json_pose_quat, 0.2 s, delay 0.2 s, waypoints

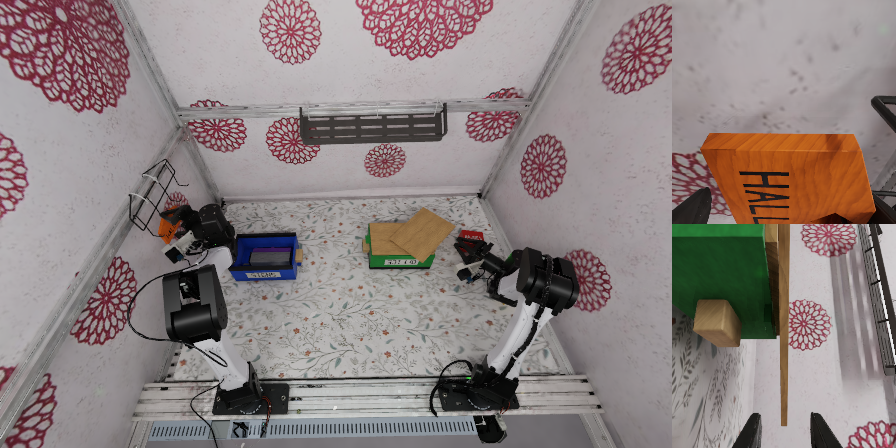R 434 -357 98, 73 68 0, 1 0 100, 30. L 424 557 252, 25 97 -2, 3 1 100, 90. Camera -115 52 888, 64 1 -77, -2 -100 -3
{"right": {"position": [0.434, -0.357, 0.098], "rotation": [0.280, 0.286, 0.648, 0.648], "gripper": 0.030}, "left": {"position": [0.424, 0.557, 0.252], "rotation": [0.080, 0.102, 0.707, 0.695], "gripper": 0.090}}

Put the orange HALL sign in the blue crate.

{"right": {"rotation": [0.279, 0.283, 0.647, 0.650]}, "left": {"position": [0.425, 0.556, 0.260], "rotation": [0.097, 0.091, 0.699, 0.702]}}
